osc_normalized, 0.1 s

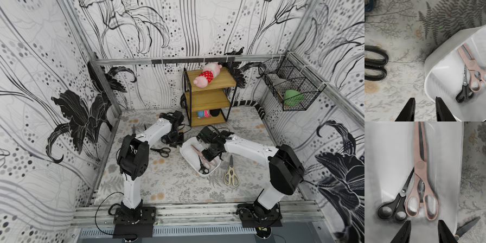R 271 -89 100, 24 6 -97, 58 -81 10, 37. L 333 87 106, 0 -19 -98, -1 -98 19, 25. Camera -128 55 874, 65 0 -76, -2 -100 -3

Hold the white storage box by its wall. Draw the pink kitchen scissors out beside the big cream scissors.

[-0.013, -0.013, -0.091, -0.045, 0.056, 0.001, 0.20, -0.001, -0.009, -0.045, 0.000, 0.000, 0.000, 0.46]
